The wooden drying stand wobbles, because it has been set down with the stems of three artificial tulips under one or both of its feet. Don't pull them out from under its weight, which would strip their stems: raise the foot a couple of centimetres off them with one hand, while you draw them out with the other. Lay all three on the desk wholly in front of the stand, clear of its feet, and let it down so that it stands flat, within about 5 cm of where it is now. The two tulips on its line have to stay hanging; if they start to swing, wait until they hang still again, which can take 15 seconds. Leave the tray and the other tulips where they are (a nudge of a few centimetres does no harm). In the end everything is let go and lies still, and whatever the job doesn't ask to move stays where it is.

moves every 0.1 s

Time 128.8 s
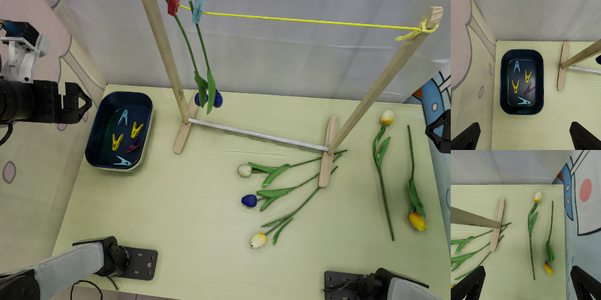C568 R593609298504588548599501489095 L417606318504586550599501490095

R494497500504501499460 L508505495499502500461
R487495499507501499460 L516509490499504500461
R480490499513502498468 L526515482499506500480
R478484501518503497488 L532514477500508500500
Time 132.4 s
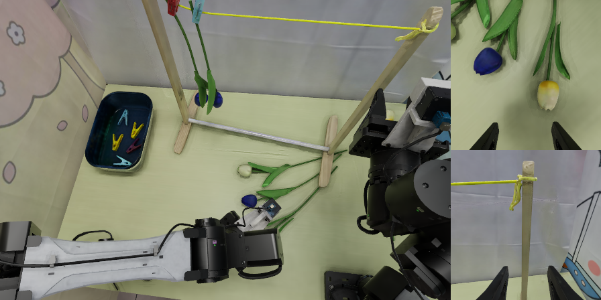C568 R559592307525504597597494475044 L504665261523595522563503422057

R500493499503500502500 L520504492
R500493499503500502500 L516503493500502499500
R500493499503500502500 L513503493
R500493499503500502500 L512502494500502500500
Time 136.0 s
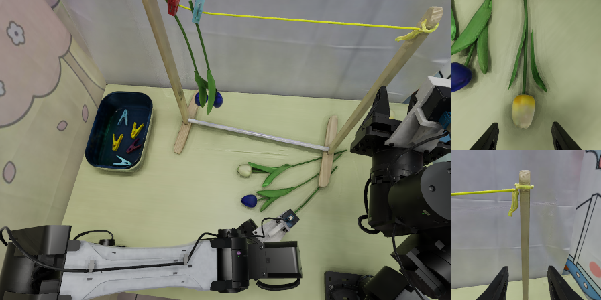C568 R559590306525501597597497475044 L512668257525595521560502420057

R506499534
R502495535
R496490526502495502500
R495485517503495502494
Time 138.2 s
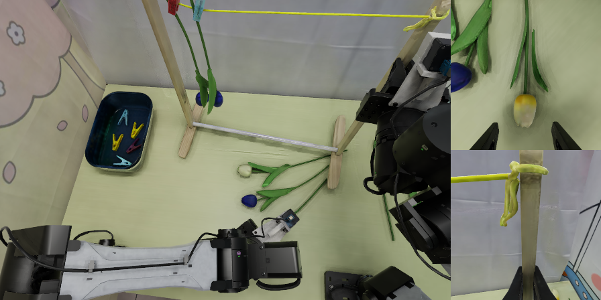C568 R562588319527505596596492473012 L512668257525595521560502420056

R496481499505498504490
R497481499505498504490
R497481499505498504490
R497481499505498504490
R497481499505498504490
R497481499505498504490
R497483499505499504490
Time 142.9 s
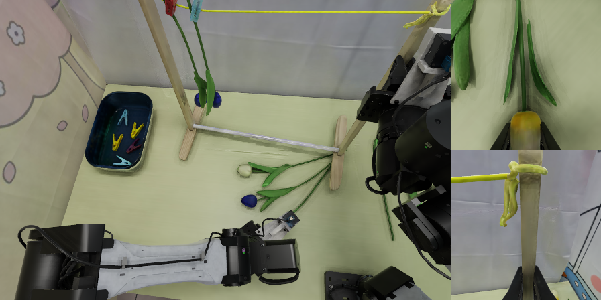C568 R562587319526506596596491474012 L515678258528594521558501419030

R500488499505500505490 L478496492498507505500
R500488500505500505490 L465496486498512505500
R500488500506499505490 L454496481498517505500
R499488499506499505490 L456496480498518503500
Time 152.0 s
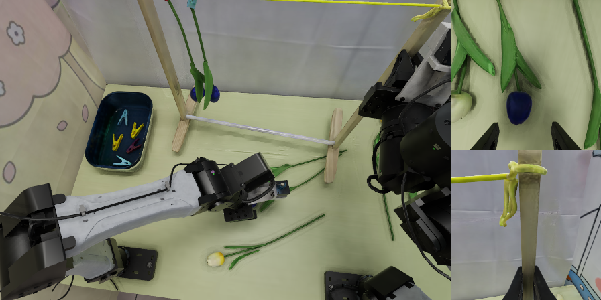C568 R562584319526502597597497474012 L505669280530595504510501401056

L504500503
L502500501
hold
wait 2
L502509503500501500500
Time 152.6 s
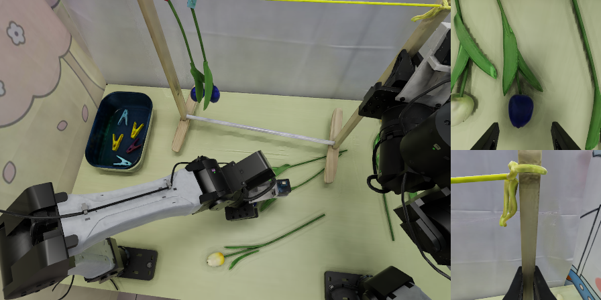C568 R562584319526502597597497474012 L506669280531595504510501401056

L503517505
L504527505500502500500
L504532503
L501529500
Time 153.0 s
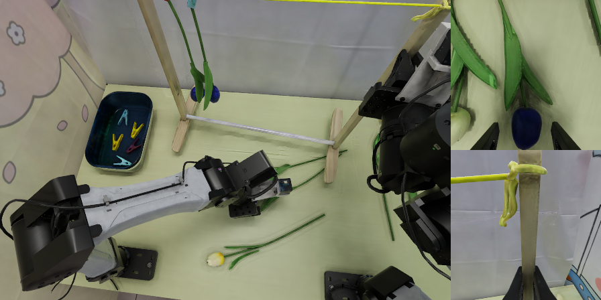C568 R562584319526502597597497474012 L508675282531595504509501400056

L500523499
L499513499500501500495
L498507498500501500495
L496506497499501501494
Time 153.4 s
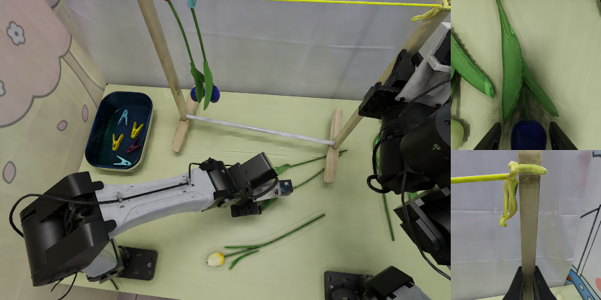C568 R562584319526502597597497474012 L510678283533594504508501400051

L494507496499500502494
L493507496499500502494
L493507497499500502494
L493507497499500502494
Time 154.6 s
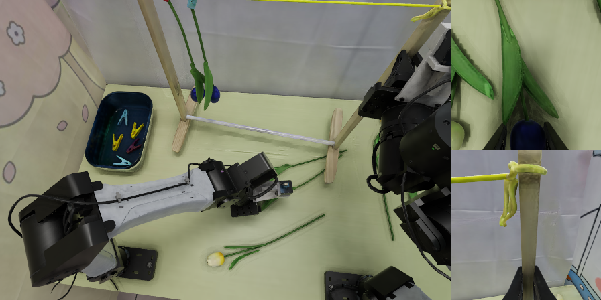C568 R562584319526502597597496474012 L510678283533594504507502400039

L454498479499512504500
L457498480499511503500
L458498480499513503500
L460498479499514502500
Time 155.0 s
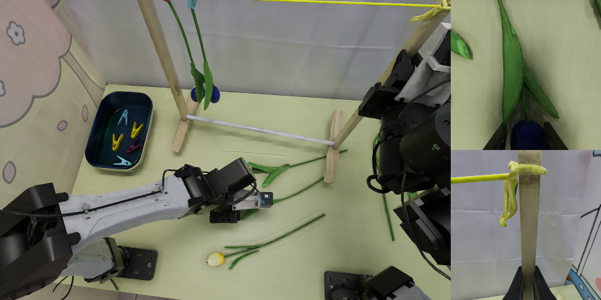C568 R562584319526502597597496474012 L496678277531595500495501400039

L464498481499513501500
L462497480499514501500
L463498480499514501500
L464498480499513501500
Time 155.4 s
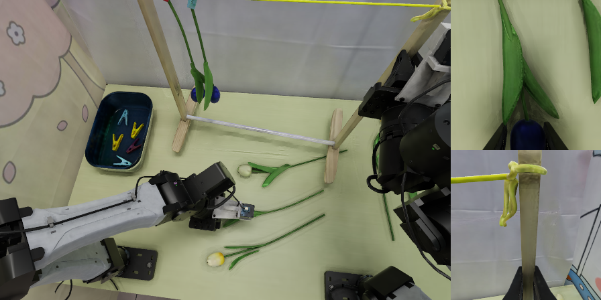C568 R562584319526502597597496474012 L486677273530595496483502401039

L474498484499510501500
L478499485499509501500
L479500486498508501500
L477501486498507501500
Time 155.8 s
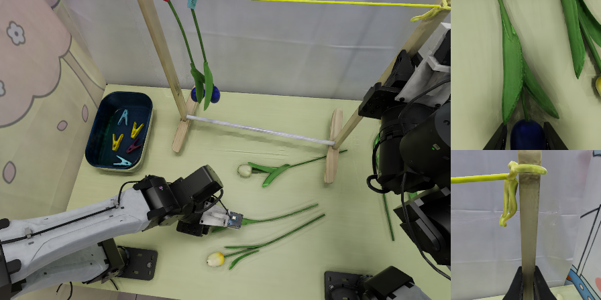C568 R562584319526502597597496474012 L480677270530595494475502403039

L479500487498506501500
L482500488498505501500
L485502489498504501500
L486504490498504501500
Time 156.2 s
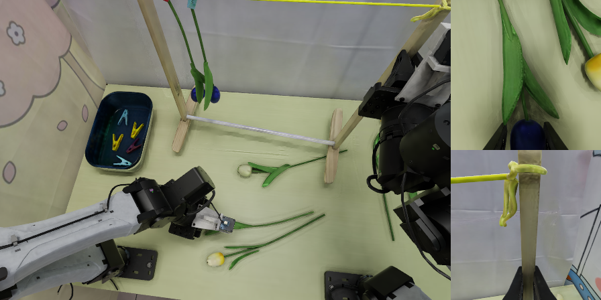C568 R562584319526502597597496474012 L477677268530595493471502404039

L488505490498503501500
L491506492498502500500
L494506493
L494505494498501499517
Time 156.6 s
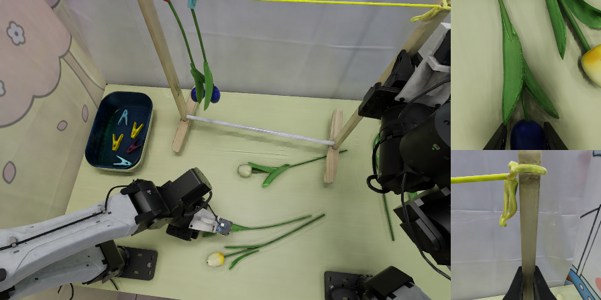C568 R562584319526502597597496474012 L475678268531595492469502405042

L494505494498501500517
L494504494497501501511
L496502495
L496502495
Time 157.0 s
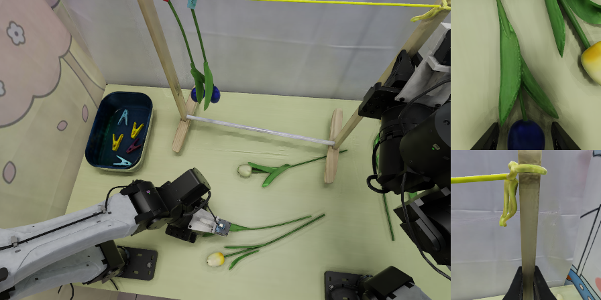C568 R562584319526502597597496474012 L475679267531595492469502405056

L496502495
L496502495
L496502495
L496502496
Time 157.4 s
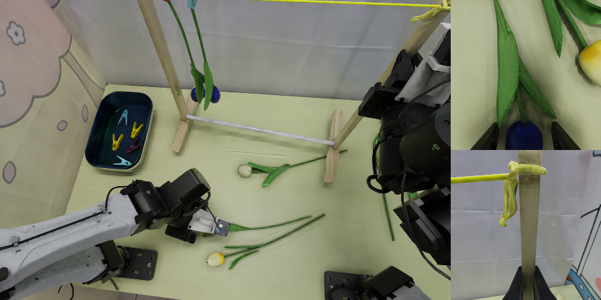C568 R562584319526502597597496474012 L475679267531595490469501405056

L497501497
L497501498
L497501498
L497501498
L497501498
L497501498
L497501498
L498500498
L498500498
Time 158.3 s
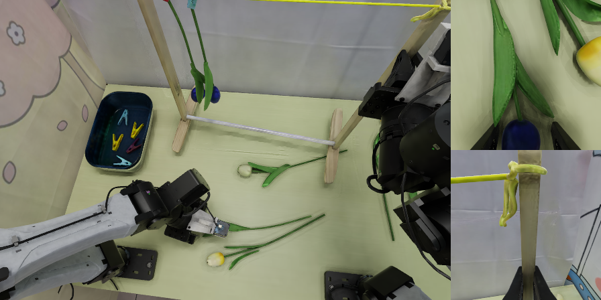C568 R562584319526502597597496474012 L474679266530595490469500405056

hold
hold
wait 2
L501485500
L501472500
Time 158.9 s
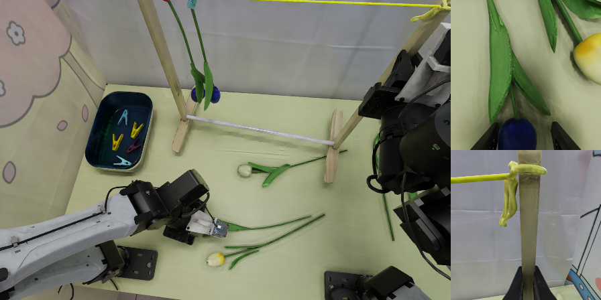C568 R562584319526502597597496474012 L473679266529595489469498405056

L509462509501498499500
L518458519502497498500
L523470528501495499500
L524483532499494501500
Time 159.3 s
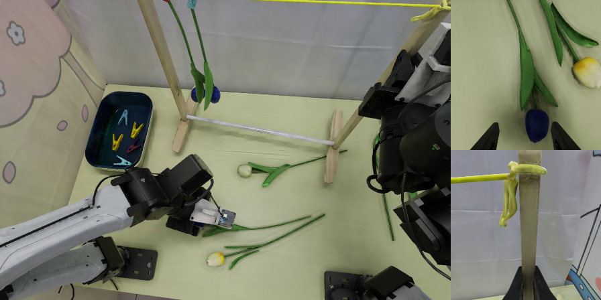C568 R562584319526502597597496474012 L479667272532594492471501404056

L524492533499494502500
L527494534499494501500
L531493536501494499500
L532494538501494499500
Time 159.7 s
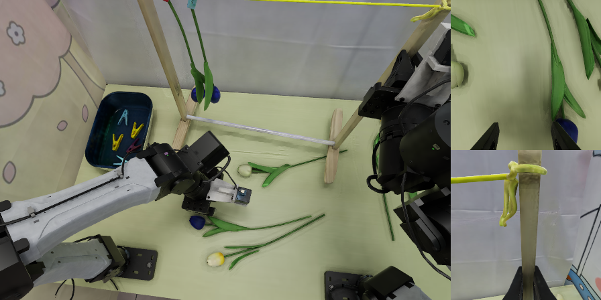C568 R562584319526502597597496474012 L487667282530595491476499403056

L532497538501493499500
L530499537501493499500
L527500533501493499500
L523499529502494499500
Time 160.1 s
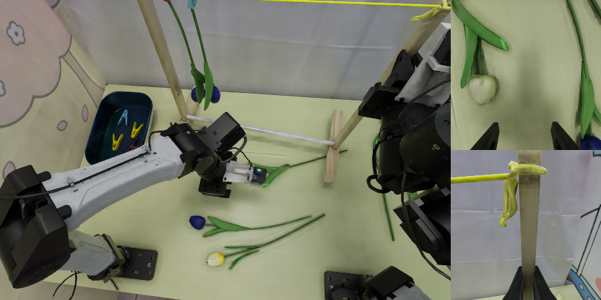C568 R562584319526502597597496474012 L495667291530595492481498402056

L520499525502495499500
L517499523502495499500
L514500521502495499500
L512501518502496499500
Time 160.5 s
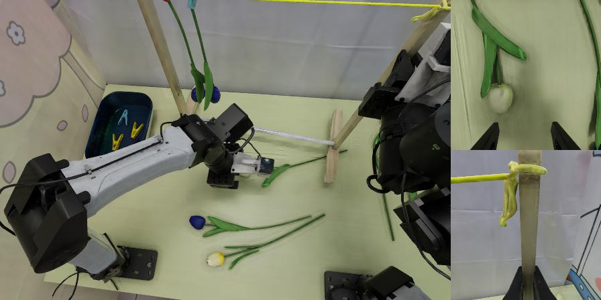C568 R562584319526502597597496474012 L498668296531595493483498401056

L511501516502496499500
L512500516502496499500
L513500517502496499500
L513500518502496499500
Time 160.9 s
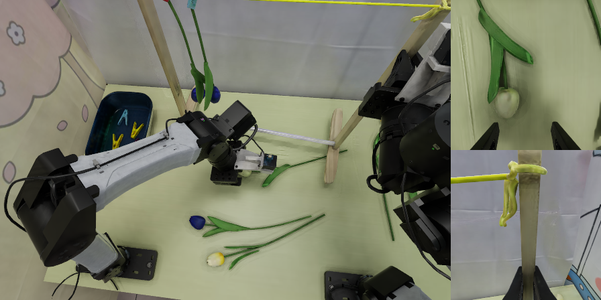C568 R562584319526502597597496474012 L500668298531595493484498401056

L510500515502496499500
L508499512502497500500
L506499510502497499500
L506499510502497499500
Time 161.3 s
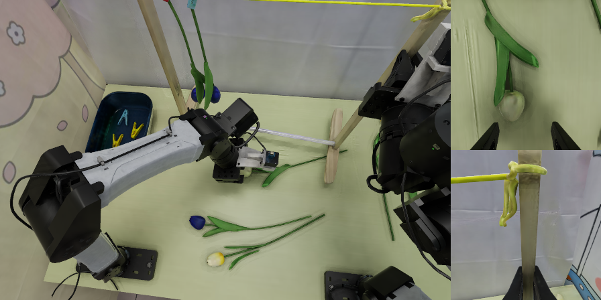C568 R562584319526502597597496474012 L501668299531595494485498401056

L505500509502497500500
L505500509502498500500
L505500509502498500500
L505500509502498500500
L505500509502498500500
L505499509502498500500
L504499508
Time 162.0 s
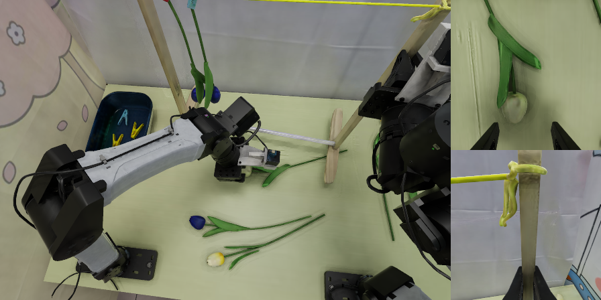C568 R562584319526502597597496474012 L502668300532595494485498401056

L502500506
L501500505
L501501504
L501500504
L501500504
L501500504
L501500504
L501500504
L501500504
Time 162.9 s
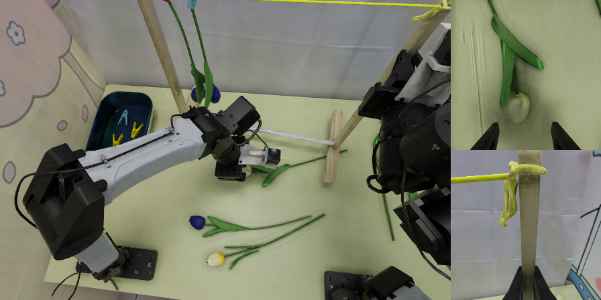C568 R562584319526502597597496474012 L502668301531595495486499401056

L501500503
hold
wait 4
L501509502
L503517504500502500500
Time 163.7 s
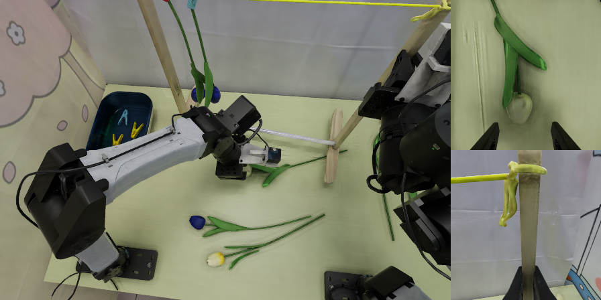C568 R562584319526502597597496474012 L503669302531595496487500401056

L504527504
L504533502500503500500
L502528499500503500500
L500522497500503500500
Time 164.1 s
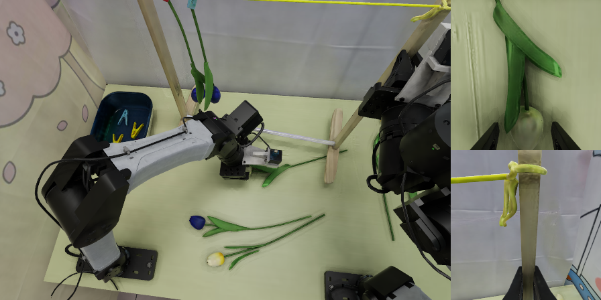C568 R562584319526502597597496474012 L505677304531595496487500401056

L499513496500503500495
L499508496500503499495
L497506495499503500494
L496507493499503501494
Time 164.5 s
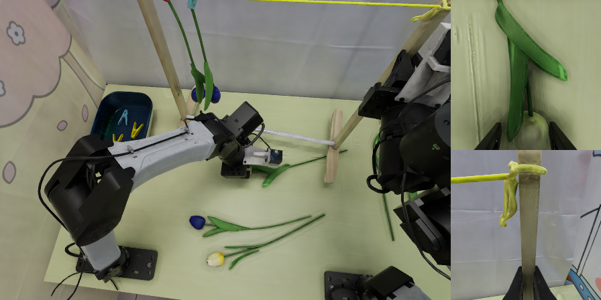C568 R562584319526502597597496474012 L505678304532595497487501401049

L495507493498503501494
L495507493498503501494
L495507492498503501494
L495507492498503501494
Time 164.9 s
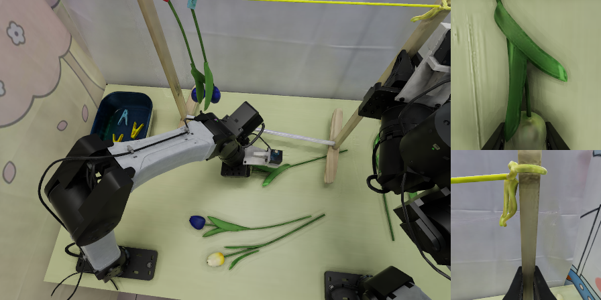C568 R562584319526502597597496474012 L506678304532595497487501401041

L495507492498503501494
L495507492498503501494
L494507492498503502494
L494507492498503502495
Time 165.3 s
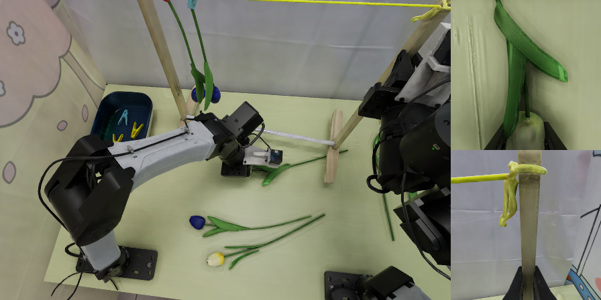C568 R562584319526502597597496474012 L506678305533595497486502401038

L495507492498502502495
L488501490498504502507
L481497488498506503500
L467497483498510503500
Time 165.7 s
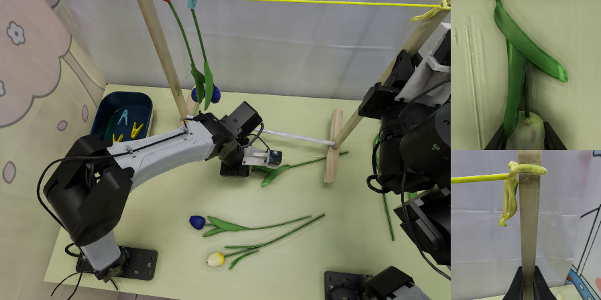C568 R562584319526502597597496474012 L504678304533594496483502401038

L454497479498513504500
L454497478498513504500
L454497477498515503500
L456497476498517501500
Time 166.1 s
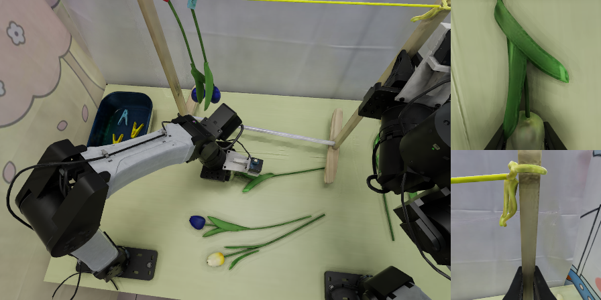C568 R562584319526502597597496474012 L492678301530595493474502403038

L459497476498516501500
L458497476498516501500
L460496476498517500500
L461496476497516500500
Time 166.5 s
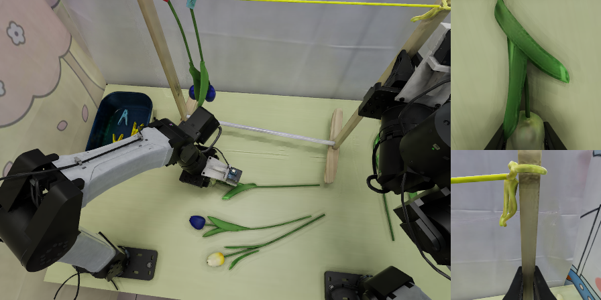C568 R562584319526502597597496474012 L479678297528596490462502407038

L472496479497513500500
L478496480497512500500
L481496481497511499500
L479496481497509499500
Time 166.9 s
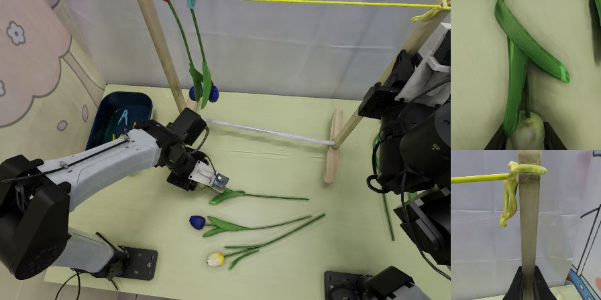C568 R562584319526502597597496474012 L474678295527596488455502411038

L480496481497508499500
L484496481497507499500
L489496483497506500500
L490498485496505499500
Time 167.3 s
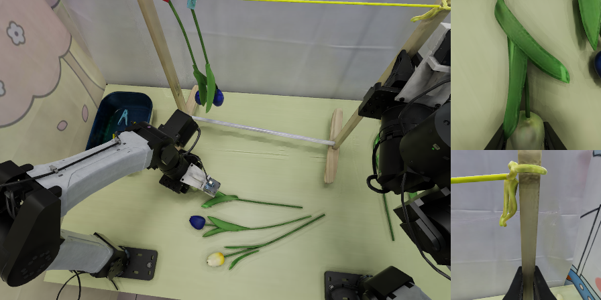C568 R562584319526502597597496474012 L469678293526596487450502414038

L491500486496505499500
L490500486496504499500
L491503486496503499500
L492505486496502500500
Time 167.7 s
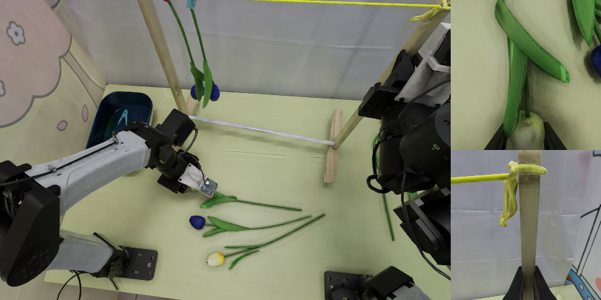C568 R562584319526502597597496474012 L468678293528595486448503415038

L493505486496502500519
L493505486496502501519
L493504487496502501511
L496501491497502500500
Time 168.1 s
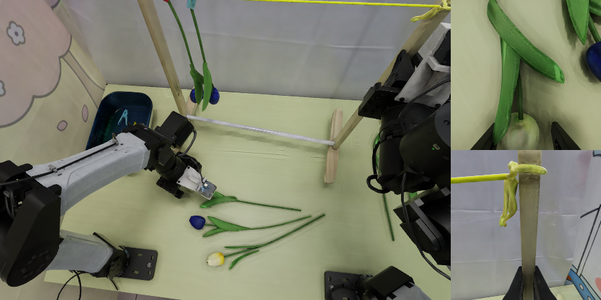C568 R562584319526502597597496474012 L468679292528595484448501415056

L496501491
L496501491
L496501491
L496500491
